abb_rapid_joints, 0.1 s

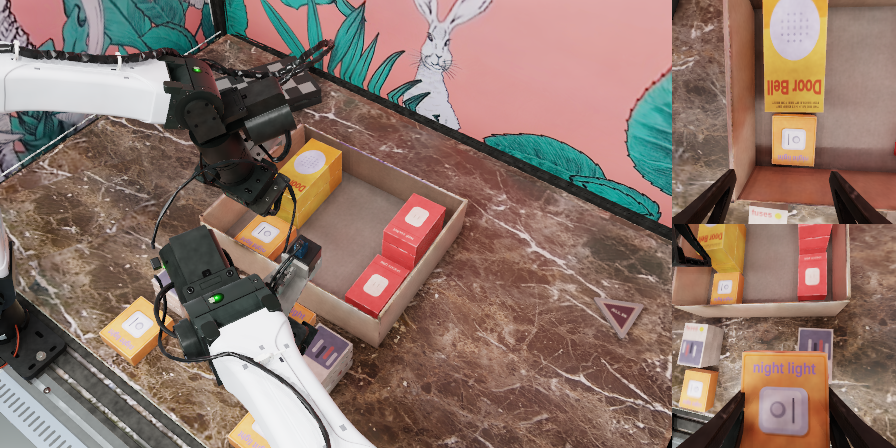R joints 67 70 54 -49 25 59, 177 -76 146, 53 18 -83, 8 -98 -16, 66. L joints -34 104 84 -56 -13 -36, 343 116 112, 31 6 -95, 6 -100 -5, 83. Camera -98 -377 813, 52 39 -76, 60 -80 0
T_ROB_R: MoveAbsJ [67.2,70.1,54.1,-48.7,25.0,58.7], vmax, fine, tool0;
T_ROB_R: g_MoveTo 66.1;
T_ROB_L: MoveAbsJ [-34.2,104.2,83.7,-56.4,-13.3,-35.7], vmax, fine, tool0;
T_ROB_L: g_MoveTo 83.2;

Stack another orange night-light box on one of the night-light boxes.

T_ROB_R: MoveAbsJ [85.6,69.1,47.9,-60.3,32.0,84.0], vmax, fine, tool0;
T_ROB_R: g_MoveTo 59.0;
T_ROB_L: MoveAbsJ [-33.8,104.9,84.3,-55.9,-10.6,-35.3], vmax, fine, tool0;
T_ROB_L: g_MoveTo 82.8;
